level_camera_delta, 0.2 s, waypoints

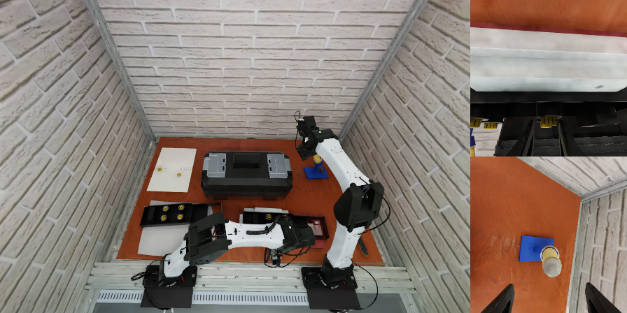R 357 673 587, 41 77 49, 83 -54 16, 67. L 153 815 286, -4 81 58, -100 -2 -5, 24. Camera 895, 1 78 63, 100 -1 0

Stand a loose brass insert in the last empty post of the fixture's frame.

R500500500500500500499 L499498501501500501506
